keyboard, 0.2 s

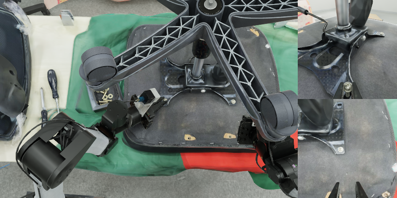R 293 754 202, 4 75 66, 100 0 -5, 24. L 45 824 280, 84 22 50, 52 -1 -85, 13. Camera 909, 0 94 33, 100 0 0

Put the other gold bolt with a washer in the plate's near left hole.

R> x1 L> f3 x3
